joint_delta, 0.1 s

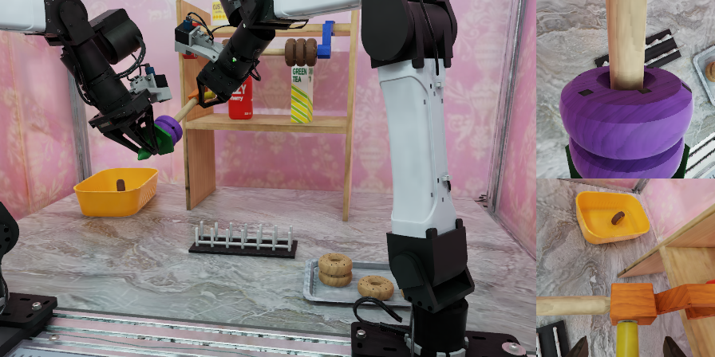R joints 46 100 99 -36 -2 -37, 349 63 296, 53 60 -60, 84 -28 47, 52. L joints -29 65 64 -59 13 -11, 219 139 212, 30 -42 -85, -42 -86 28, 20. Camera -508 -185 358, 96 15 -25, 16 -99 0

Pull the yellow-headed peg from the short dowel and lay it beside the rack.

R500500500500500500496 L500500500500500500488
